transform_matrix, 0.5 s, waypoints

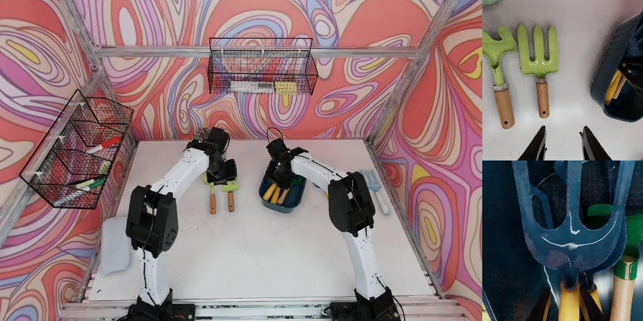R 471 -78 42, 28 11 -95, -53 -81 -25, 28. L 411 104 143, 23 -33 -92, 2 -94 34, 36. Camera -123 67 899, 64 -1 -77, -1 -100 0
right matrix: 0.797 -0.534 0.282 0.471 -0.579 -0.808 0.106 -0.078 0.171 -0.248 -0.954 0.042; gripper: 0.028
left matrix: 0.974 0.021 0.227 0.411 0.096 -0.940 -0.327 0.104 0.207 0.340 -0.917 0.143; gripper: 0.036

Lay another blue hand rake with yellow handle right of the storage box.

right matrix: 0.814 -0.513 0.272 0.472 -0.560 -0.818 0.131 -0.073 0.155 -0.259 -0.953 0.037; gripper: 0.027
left matrix: 0.974 0.029 0.224 0.411 0.101 -0.942 -0.319 0.104 0.202 0.333 -0.921 0.139
